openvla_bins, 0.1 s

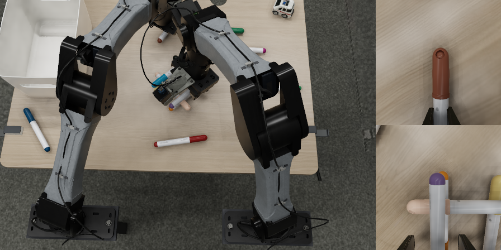R 4 -89 874, -15 43 89, -65 -72 23, 45. L -44 -289 976, 22 -6 97, 84 52 -16, 13. Camera 855, 0 -31 -95

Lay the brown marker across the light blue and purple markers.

129 124 119 134 126 130 126 128 124 121 132 129 128 24
